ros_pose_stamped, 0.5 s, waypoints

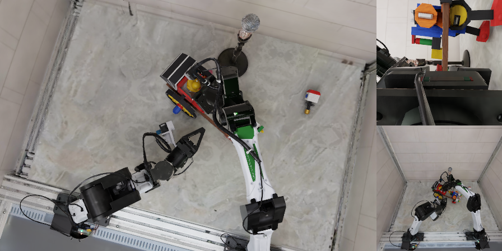R 483 16 175, 30 60 -74, -89 46 1, 48. L 357 -29 120, 88 -48 1, 1 0 -100, 30. Camera 236 -15 1139, 13 3 -99, 24 -97 0
right_pose: {position: {x: 0.4831, y: 0.0158, z: 0.1751}, orientation: {x: -0.484, y: 0.796, z: 0.193, w: 0.308}}
right_gripper: {position: 0.0477}
left_pose: {position: {x: 0.3572, y: -0.0294, z: 0.1199}, orientation: {x: -0.359, y: 0.606, z: -0.610, w: 0.363}}
left_gripper: {position: 0.0295}

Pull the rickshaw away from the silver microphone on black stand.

right_pose: {position: {x: 0.4886, y: 0.0186, z: 0.2115}, orientation: {x: -0.483, y: 0.791, z: 0.193, w: 0.320}}
right_gripper: {position: 0.0473}
left_pose: {position: {x: 0.3572, y: -0.0293, z: 0.1200}, orientation: {x: -0.359, y: 0.606, z: -0.610, w: 0.363}}
